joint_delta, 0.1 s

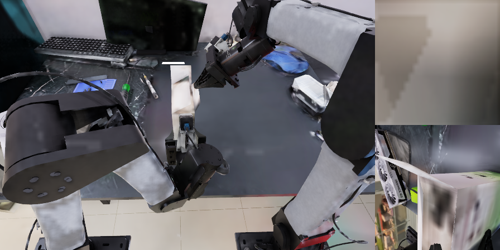R joints 11 99 88 -62 -44 16, 345 -44 209, 8 72 -69, 7 -70 -71, 0. L joints -64 108 29 52 -66 -24, 285 -6 83, 98 7 -18, 7 -100 0, 58. Camera -80 -1 554, 64 -3 -77, -3 -100 1

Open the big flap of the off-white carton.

R514492477525511537500 L501518502512505507492
